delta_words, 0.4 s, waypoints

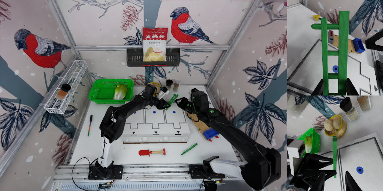R 232 635 478, -39 55 74, 77 64 -8, 34. L 170 697 502, 89 45 7, 28 -43 -86, 33. Camera 878, 0 76 65, 100 0 0

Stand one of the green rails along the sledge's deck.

R left 18 down 24 away 33 tipaway 0 L right 0 close 33
